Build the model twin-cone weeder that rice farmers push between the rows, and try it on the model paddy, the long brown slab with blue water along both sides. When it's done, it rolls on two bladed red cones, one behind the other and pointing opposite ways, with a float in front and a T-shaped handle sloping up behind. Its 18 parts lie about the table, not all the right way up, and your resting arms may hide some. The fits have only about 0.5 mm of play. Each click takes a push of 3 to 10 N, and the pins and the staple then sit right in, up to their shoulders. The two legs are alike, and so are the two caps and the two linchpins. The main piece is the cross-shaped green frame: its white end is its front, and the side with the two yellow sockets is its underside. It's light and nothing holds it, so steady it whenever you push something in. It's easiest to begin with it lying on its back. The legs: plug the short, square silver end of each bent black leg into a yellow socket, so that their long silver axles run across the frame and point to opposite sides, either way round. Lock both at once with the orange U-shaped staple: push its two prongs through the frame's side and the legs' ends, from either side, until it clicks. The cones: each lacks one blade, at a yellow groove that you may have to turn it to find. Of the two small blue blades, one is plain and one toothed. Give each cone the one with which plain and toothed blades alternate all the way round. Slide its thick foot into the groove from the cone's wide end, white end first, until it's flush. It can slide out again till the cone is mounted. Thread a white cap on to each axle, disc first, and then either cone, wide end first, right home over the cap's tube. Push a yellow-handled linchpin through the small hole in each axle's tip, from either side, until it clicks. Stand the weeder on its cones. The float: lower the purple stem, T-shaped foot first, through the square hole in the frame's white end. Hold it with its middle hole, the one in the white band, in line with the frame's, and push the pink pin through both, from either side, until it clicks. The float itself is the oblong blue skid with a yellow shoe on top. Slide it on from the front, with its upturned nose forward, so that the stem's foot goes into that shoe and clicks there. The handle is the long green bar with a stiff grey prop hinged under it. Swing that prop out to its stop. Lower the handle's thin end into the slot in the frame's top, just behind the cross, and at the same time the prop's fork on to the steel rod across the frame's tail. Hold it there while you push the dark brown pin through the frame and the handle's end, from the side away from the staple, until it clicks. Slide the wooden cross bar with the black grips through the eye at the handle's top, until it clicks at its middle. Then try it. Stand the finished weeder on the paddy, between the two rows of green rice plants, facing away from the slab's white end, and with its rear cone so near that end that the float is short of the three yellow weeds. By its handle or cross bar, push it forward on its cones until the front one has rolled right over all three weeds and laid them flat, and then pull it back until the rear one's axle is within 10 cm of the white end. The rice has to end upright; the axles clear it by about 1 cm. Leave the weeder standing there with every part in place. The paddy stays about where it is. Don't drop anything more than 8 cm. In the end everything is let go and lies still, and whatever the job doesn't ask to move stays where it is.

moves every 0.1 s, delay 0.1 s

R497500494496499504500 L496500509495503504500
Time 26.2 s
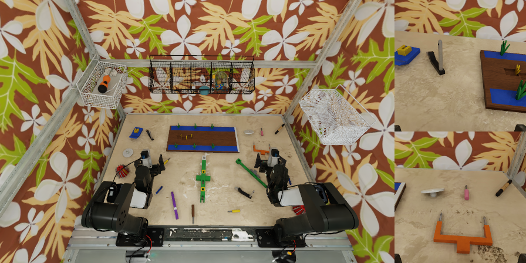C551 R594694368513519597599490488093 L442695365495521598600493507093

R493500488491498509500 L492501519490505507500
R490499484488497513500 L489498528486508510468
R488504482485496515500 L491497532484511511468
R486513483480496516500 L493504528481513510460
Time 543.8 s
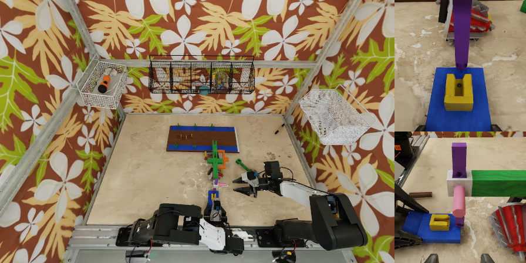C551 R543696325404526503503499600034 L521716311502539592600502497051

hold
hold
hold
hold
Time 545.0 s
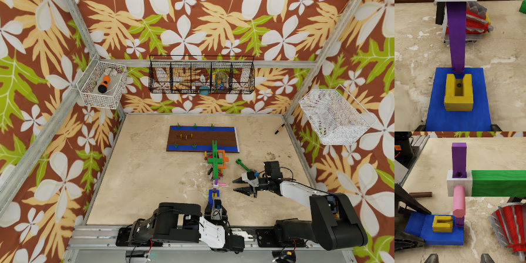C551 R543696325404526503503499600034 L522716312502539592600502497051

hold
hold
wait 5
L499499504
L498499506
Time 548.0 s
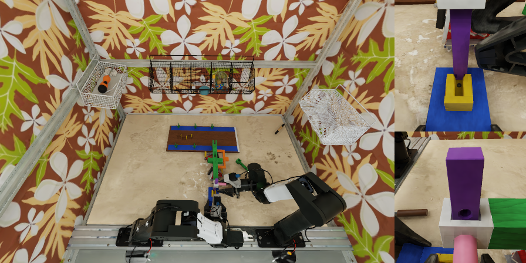C551 R524701325403525500500501600034 L522716315502539592600502497052

R491502504501503500500
R490503503
R490502503
R492500505502503501466
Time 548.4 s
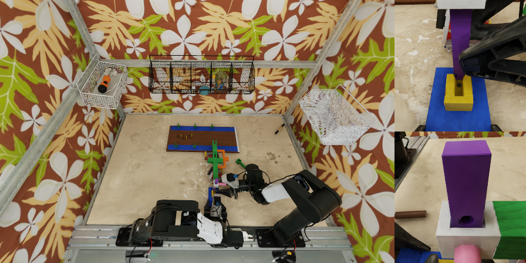C551 R522703325403525500500502600034 L521716315502539592600502497052

R494499506503503501466
R496499504502502501487
R497500502501502500488
R497500502501502500488
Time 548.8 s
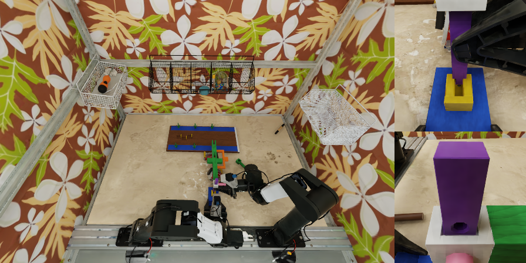C551 R522702326403525502502500600014 L521716315502539592600502497052

R497500502501502500488
R497500502
R497500502
R497500502
R497500502
R498500502
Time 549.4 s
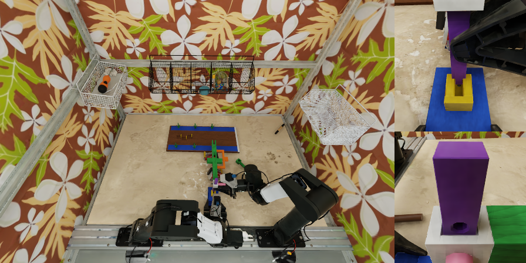C551 R521702326403525502503500600013 L521716315501539592600503497052

L502499500
L502499500
L502499500
L503499500
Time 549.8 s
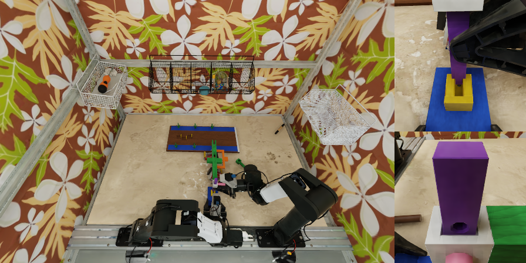C551 R521702326403525503503500600013 L521716315501539592600504497052

L503499499
L503499499
L503499499
L503499499
L503499499
L503499499
L503499499
L503499499
L502499499
L502499499
L502499499
L502499499
L502499499
L502499499
L502499499
L502499499
L502499499
L502499499
L502499499
L502499499
R500502492497497500490 L501498504500498499490
R500504485494495500490 L500496508500496499490
R500507478491492499490 L499495513501495499490
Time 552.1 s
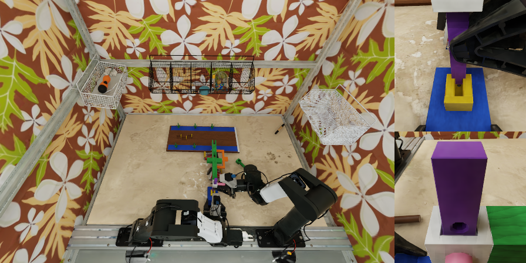C551 R521702326403524503503499600013 L520716316500539592600504498052

R501509471487490499490 L499495516502495499490
R501509471487490499490 L499496516502496499490
R501509473487490499490 L499496515502497499490
R502509476488491498490 L500496514503498500490
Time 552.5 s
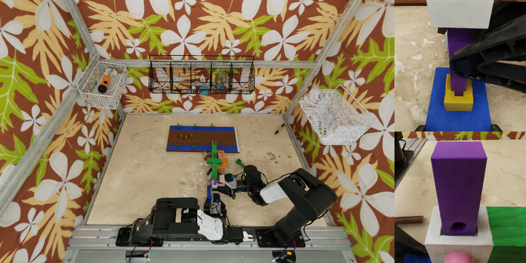C551 R520702325403524501502500600013 L520716318499540592600502500052

R502509477489492498490 L499496513
R502511469485489498490 L497494516503497499490
R503513459481485498490 L496493518504496499490
R504514450477482498490 L495491519505495499490
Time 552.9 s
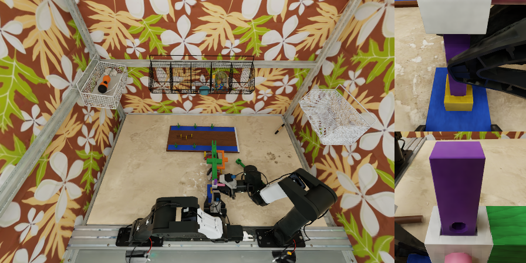C551 R520702325403525503503500600013 L521716319499540592600504500052

R505515442473479498490 L493490521506495499490
R505515442473479498490 L493490521506495498490
R505514443474479498490 L493490521506495498490
R505513443474479499490 L494489521506494498490
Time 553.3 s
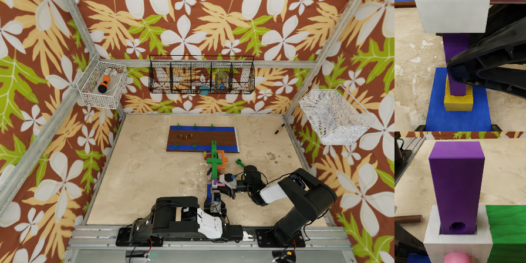C551 R520703325403525503503500600014 L521716319499539592600504499052

R505513443474479499490 L493489521506494498490
R503511453479483499490 L495491517505495498490
R502509464484486499490 L497492514504496498490
R502509464484486499490 L497492514504496498490
R502508471487489499490 L498494511503497498490
R502506478490491499490 L499495509502497498490
R501505483492493499490 L500495507501498498490
R501505483492493499490 L500495507501498498490
R501504487494495499490 L500496506
R501503490495496500490 L501497505
R501502493496497500490 L501497504500499498490
R501501496497498500490 L502497503
R501500499499499500490 L502498502
R501499501500500500490 L502498502499500498490
R501499503 L502499502
R501499503 L502499502
R501499502 L502499502
R501499502 L502499502
R501499502 L502499502
R501499502 L502499502
L502499502
L502499502
L501499502
L502499502
L501499502
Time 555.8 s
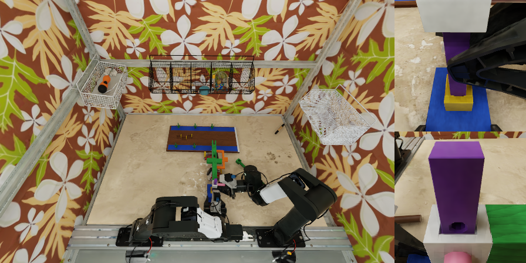C551 R520703326403525503503500600014 L521716319499539592600504499052

L501499501
L501499501
L501499501
L501499501
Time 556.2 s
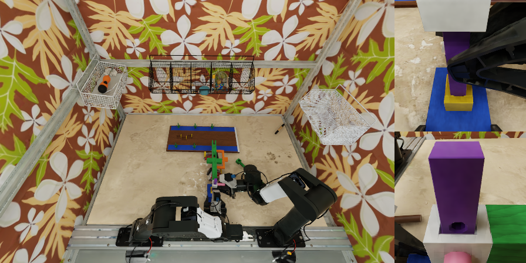C551 R520702326403525502503500600014 L521716319499539592600504499052

L501499501
L501499501
hold
hold
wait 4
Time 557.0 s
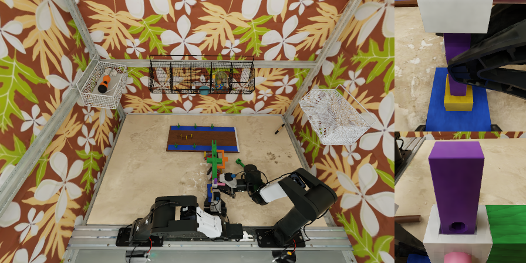C551 R521702326403525503503500600014 L521716319499540592600503500052

hold
R500500500500500500520 L500500500501500500520
R500500500500500500520 L499499499501500501520
R506499500500500500517 L499494494501500501518
R512497500 L495492487500500504500
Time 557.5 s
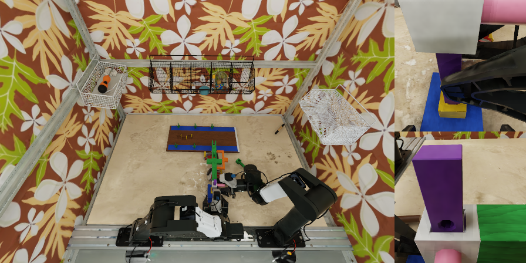C551 R521702326403525503503500600032 L523714319501539592600498500070

R524494499 L492487480499500505500
R533492496 L488483477499499506500
R538495491499499498500 L476478482496497510500
R538500485496498497500 L464475488492495513500
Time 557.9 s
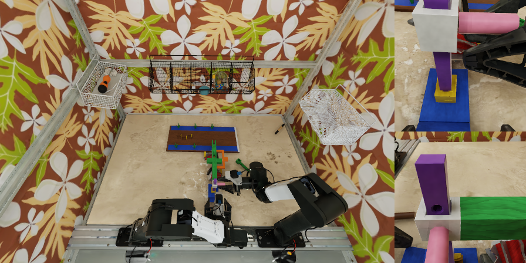C551 R531697330403524508507497600033 L524705312504539592600495498070

R528504483495497497500 L462483494492494514500
R527510482490500493500 L459485495486493516500
R528512483486504490500 L456488494482492519500
R531509490485508487500 L453489494477492520500
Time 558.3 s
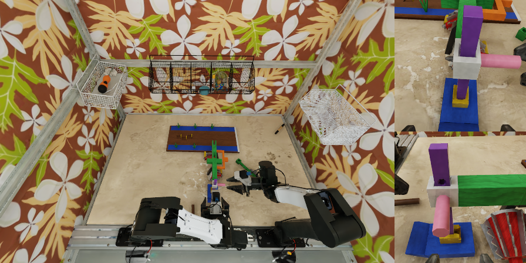C551 R539698328405529510510501599033 L518698311500546589600499501070

R529509494483510485500 L453488494475491520500
R527513497481511483510 L453493495473491521475
R527516498480512481510 L455497493472493522475
R526515501481513481505 L456500491471494522474
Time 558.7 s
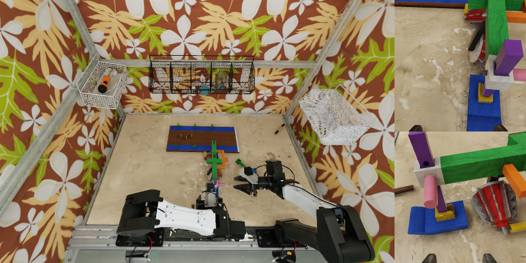C551 R547698330411543516523510597042 L510690312491563577600505508046

R525514503483513480500 L458500490470495520487
R525513505484513480500 L461501489470495518493
R525512507484513480500 L462502488470496516500
R524511510483513480500 L465504486469497514500
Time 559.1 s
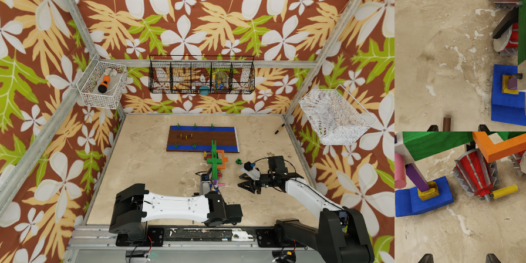C551 R553699333423561520536515592042 L503688312483578560599514510034

R523512510482514479500 L468506485469498512500
R523513511482514479500 L471507485468498510500
R522513511483514479500 L474508484468498508500
R520513512483513478500 L477509483468499506500
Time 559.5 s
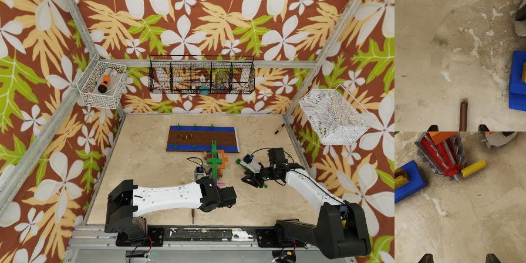C551 R559700340439576521551517584042 L498687313480590540598517509034

R518513512484512478500 L480510482469499504500
R517512514485511478500 L483512481469500502500
R517511515485511477500 L485513481469500500500
R516510516485511477500 L488515482469500498500
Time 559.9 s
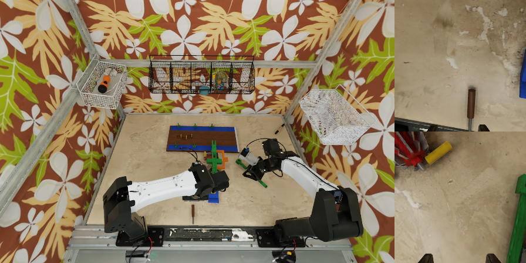C551 R563701347457589517562515577042 L494689313483597519599516506034

R516510517486511476500 L491518481470500496500
R515510517486510476500 L495523481470500494500
R514510516487509477500 L497525480471500494500
R512509508489507482500 L498521481476500495500
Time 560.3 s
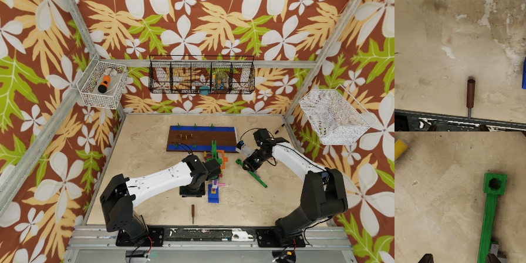C551 R565702357478597511570508571042 L493693314492600499600508504034

R510508504491506485500 L501521481479501497500
R508507501491505487500 L502523481481500498500
R504506503492503489500 L502524483482499500500
R503507503493503490500 L500523484483499501500
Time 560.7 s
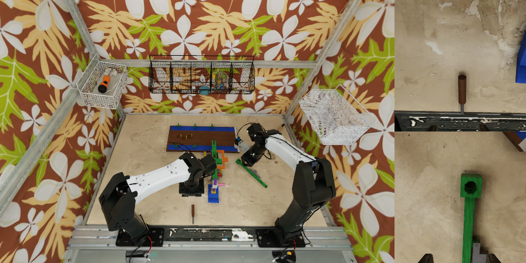C551 R566702361489599508573503568042 L496696313501600491600500502034

R503506501494502492500 L500522484484499502500
R503507499494502492500 L498520484485498502500
R502506499494502493500 L497520484485498502500
R501506500494502493500 L496520484485497503500
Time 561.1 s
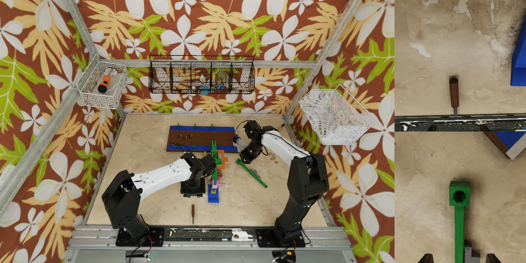C551 R566703364494600506575500567042 L498699313504599487600496501034

R502506499494502494500 L496519484485498503500
R502506496495501495500 L494516484486498504500
R503507493495501495500 L493514483487498505500
R502506493495501496500 L492512483487498506500
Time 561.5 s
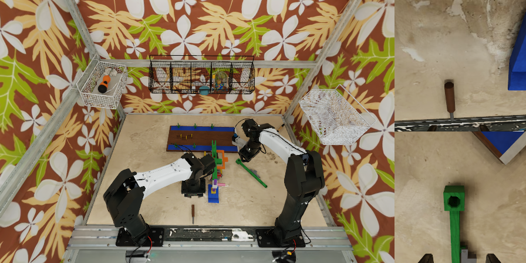C551 R566703365497600505575499566042 L499701314506599486600494501034

R502506493495501497500 L491512483487498506500
R502506494496500497500 L491512483487498506500
R502507494496500497500 L491511483488498506500
R502506494496500497500 L491511483488497506500
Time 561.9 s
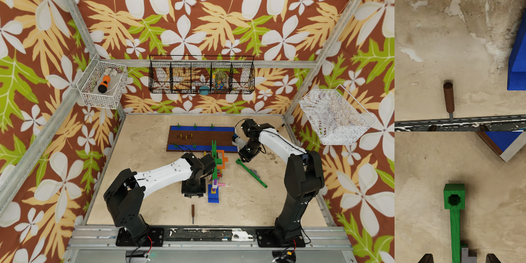C551 R566702365498600505575499566042 L499701314506599485600494501034

R502506494496500497500 L490511483488497506500
R501507494496500497500 L490511483488497506500
R501507494496500497500 L490511483488497506500
R501506494496500497500 L490511483488497506500
R501506494496500497500 L490511483488497506500
R501506494496500497500 L491510484489498506500
R501506494496500497500 L493506488492498505500
R501506494496500497500 L495502493495498503500
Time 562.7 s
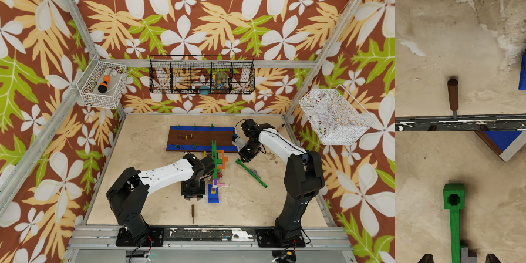C551 R566703365498600504575499566042 L497704311503597478600497502034

R501506495496500498500 L497500495497498502500
R502504497497501499500 L497500496497499502500
R501501499 L497500496498499502500
L497500497498499502500
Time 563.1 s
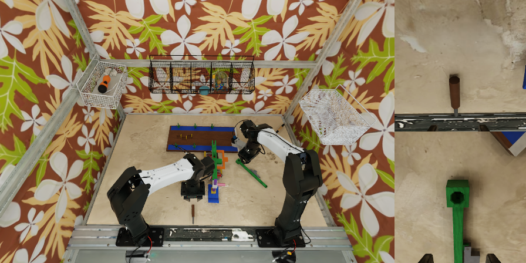C551 R566704364500600501575500566042 L497704310503597477600497502034

L497500497
L497500497498499502500
L497500497
L497500497
L497500497
L498500497
L498500498
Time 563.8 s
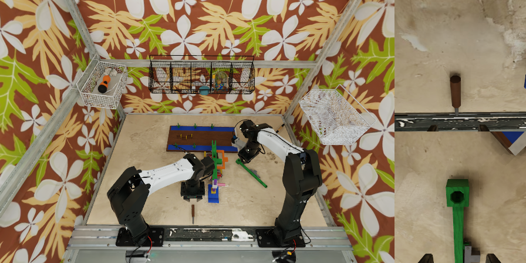C551 R566704364500600501576500566042 L497704310502597476600498503034

hold
hold
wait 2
R500503500
R500506500
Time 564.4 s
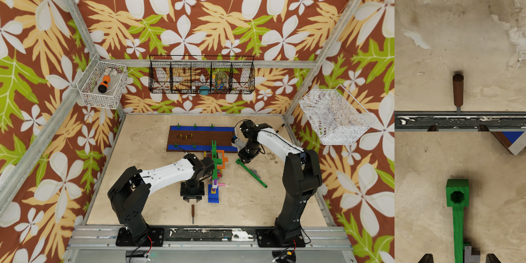C551 R566704364500600501576500566042 L496704309501597475600499503034

R500509499
R500510499
R500513498
R500515498
R500516498
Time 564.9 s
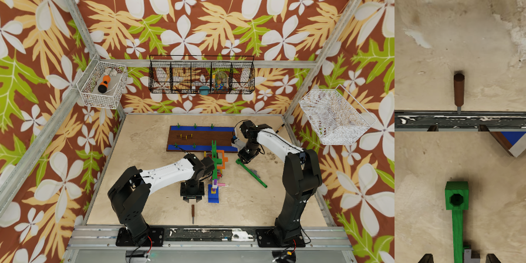C551 R566706364500600501576500566042 L496704309501597475600500503034

R500514498
R500514498
R500514498
R500515498
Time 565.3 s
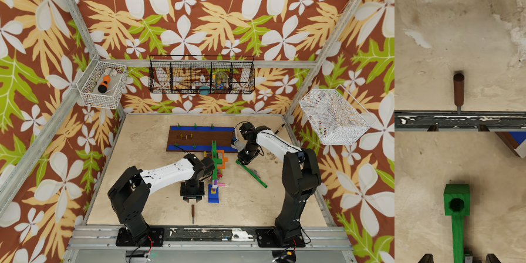C551 R566708364500600501576500565042 L496704309501597475600499503034

R500514498
R500514498
R500514498
R500515498
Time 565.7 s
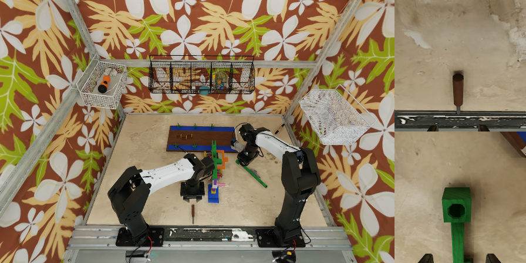C551 R566711364500600501576500565042 L496704309502597475600499503034

R500514498
R500514498
R500514498
R500513497
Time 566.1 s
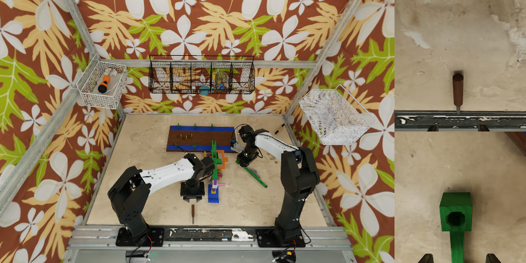C551 R566714364500600501576500565042 L496704309502597475600499503034

R500513497
R500514497
R500515497
R500516497
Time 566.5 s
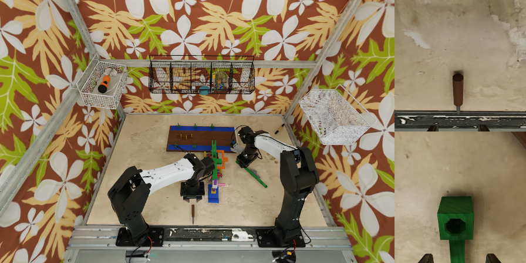C551 R567716363500600501576500565042 L496704309502597475600499503034

R500515498
R500514498
R500514498
R500514497
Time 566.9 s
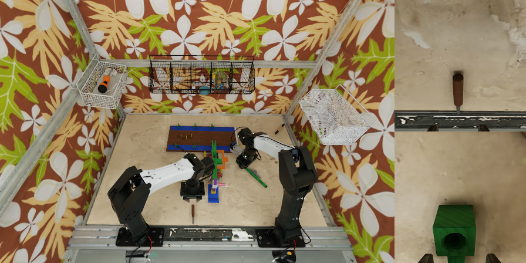C551 R566719364500600501576500565042 L496704309502597475600499503034

R500511497
R500509497
R500500500500500500500
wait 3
L500503499
L500506499
L500509498
L500511498
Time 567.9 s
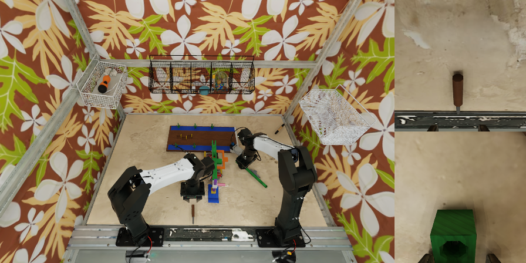C551 R566720364500600501576500565042 L497704310502597475600499503034

L499513496
L498514495
L499514495
L499513496
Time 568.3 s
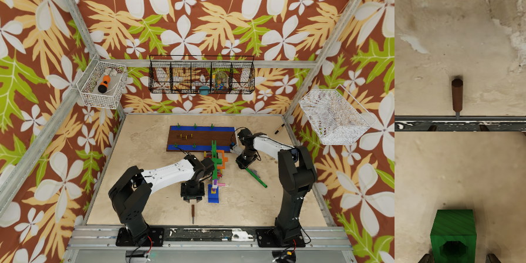C551 R566720364500600501576500565042 L496706309502597475600499504034

L500513496
L499513495
L499514495
L499513495
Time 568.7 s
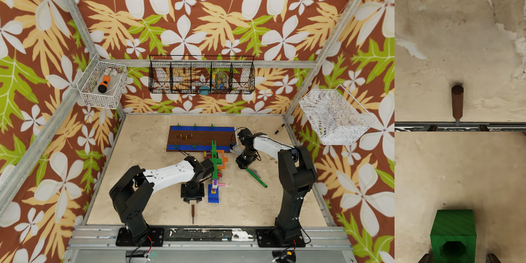C551 R566720364500600501576500565042 L496709309502597475600499504034

L500513494
L500514494
L499514493
L499513494
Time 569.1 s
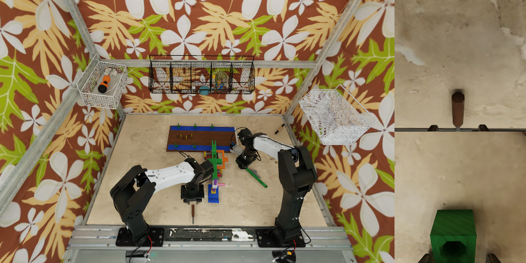C551 R566720364500600501576500565042 L496712309502597475600499505034

L500513494
L500513494
L500512494
L499512493
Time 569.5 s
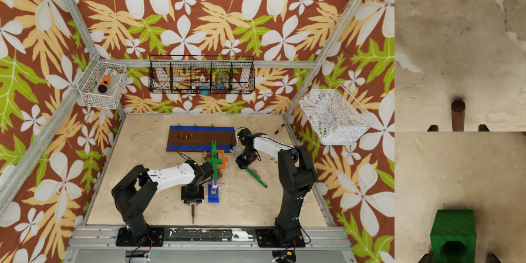C551 R566720364500600501576500565042 L496714309502597475600499505034

L500512493
L499511493
L499511494
L499512494
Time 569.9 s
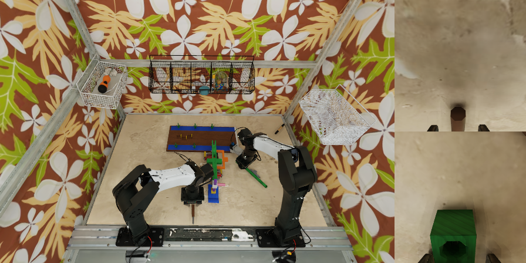C551 R566720364500600501576500565042 L497716308502597475600499504034

L499511494
L499511493
L499512494
L499513494
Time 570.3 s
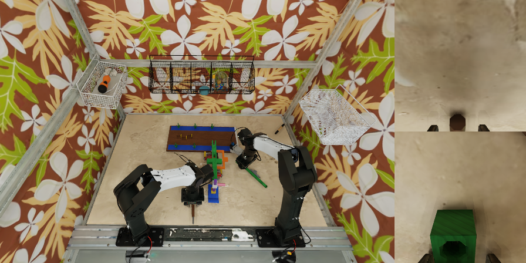C551 R566720364500600501576500565042 L497718308502597475600499505034

L498513494
L499510494
L499507494
L500500500
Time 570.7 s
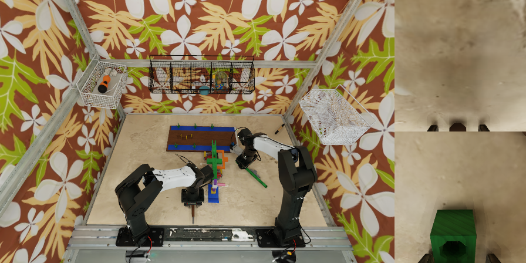C551 R566720364500600501576500565042 L497719308502597475600499505034

L500500500500500500500
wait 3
L500500495
L500500493
L499500494
L499500494
L498500496
L498500496
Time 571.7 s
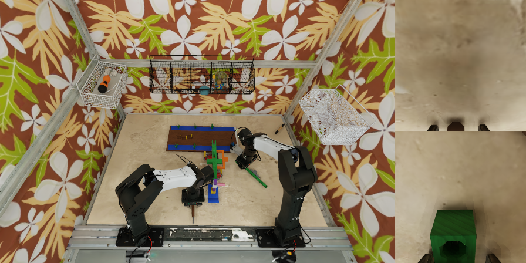C551 R566720364500600501576500565042 L497719307502597475600499505034

L498500496
L498500496
L498500496
L498500496
L498500496
L499500497
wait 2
